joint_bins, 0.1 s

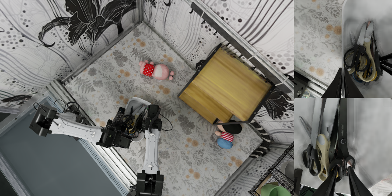R joints 43 126 97 -65 -24 16, 249 21 54, -32 27 -91, 38 -84 -38, 29. L joints -62 92 61 -62 -23 -88, 183 114 93, 34 24 -91, 46 -89 -7, 4. Camera 272 -18 997, 13 14 -98, 74 -68 0

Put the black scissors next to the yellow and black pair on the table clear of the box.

128 128 128 128 128 128 81 128 128 128 128 128 128 0
